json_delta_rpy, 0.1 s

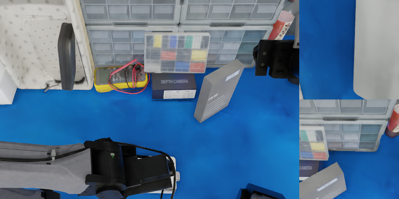R 273 -274 317, 84 1 -55, 0 -100 -1, 92. L 134 59 91, 60 0 -80, -80 1 -60, 34. Camera -126 3 704, 58 -1 -81, -1 -100 1

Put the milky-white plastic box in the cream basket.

{"left": {"position": {"x": 1.8, "y": -3.4, "z": 0.8}, "rotation": {"roll": -0.2, "pitch": 3.5, "yaw": 0.1}, "grip": 0.49}}
